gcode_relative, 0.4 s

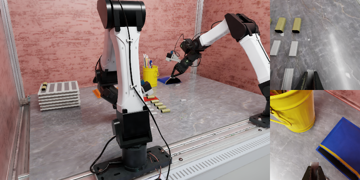R 544 -226 65, 50 40 -77, 62 -78 0, 13. L 229 149 16, -11 -76 -64, -99 15 -1, 13. Camera -370 485 360, 85 -42 -32, -44 -90 0

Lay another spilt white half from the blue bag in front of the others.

T1 G91 G1 X-11.6 Y9.3 Z17.4 A0.0 B0.1 C2.0 S6.7
T2 G91 G1 X0.3 Y-0.3 Z4.2 A0.2 B0.1 C-0.3 S33.8
